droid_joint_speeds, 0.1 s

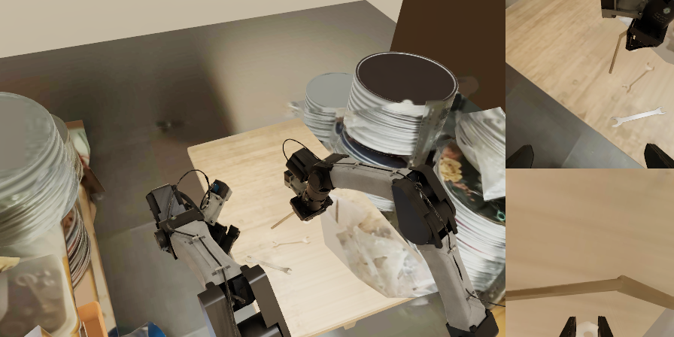R joints 19 133 105 -48 3 7, 478 -76 14, 25 2 -97, 21 -98 3, 19. L joints 10 98 75 -38 42 51, 415 186 164, 47 -60 -65, -79 -61 0, 91. Camera -154 320 933, 66 -25 -71, -35 -94 1

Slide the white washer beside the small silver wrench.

[0.12, 0.05, 0.08, -0.05, 0.06, 0.15, 0.82, 0.00, -0.02, -0.02, 0.03, 0.00, -0.01, 0.00]
